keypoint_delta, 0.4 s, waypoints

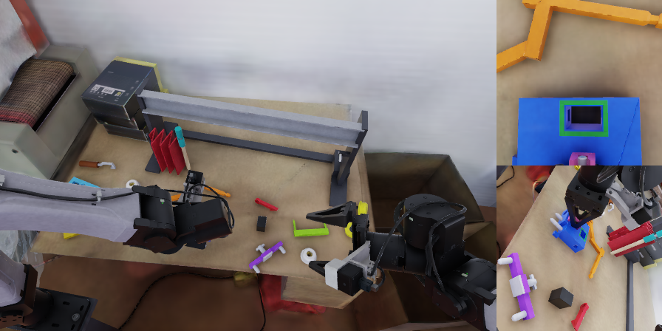R 120 528 210, -89 35 28, -9 -75 66, 92. L -127 632 292, 1 86 51, 98 9 -17, 18. Camera 673, 0 81 58, 100 0 0

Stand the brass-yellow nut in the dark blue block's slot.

R500500500500500500500500500 L494455479484505494492507484
